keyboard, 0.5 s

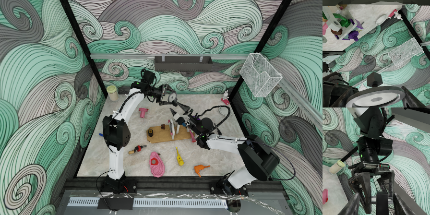R 73 542 468, -71 -35 61, 61 -74 28, 50. L 68 558 553, 91 42 6, 17 -51 84, 74. Camera 861, 0 76 65, 100 0 0

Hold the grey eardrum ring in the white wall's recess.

R> r1 L> f1 x41
